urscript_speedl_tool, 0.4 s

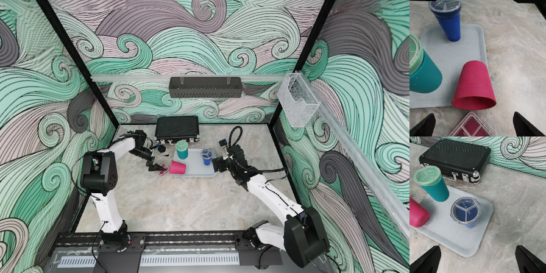R 86 716 466, -34 58 74, 91 0 42, 88. L -212 794 483, 77 64 -5, -4 -3 -100, 92. Camera 898, 1 77 64, 100 -1 0

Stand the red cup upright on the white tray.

speedl(in_tool([0.000, 0.000, 0.000, 0.00, 0.00, 0.00]), a=5) # right
rq_move(9) # right
speedl(in_tool([-0.020, 0.002, 0.045, 0.00, 0.00, 0.00]), a=5) # left
rq_move(0) # left
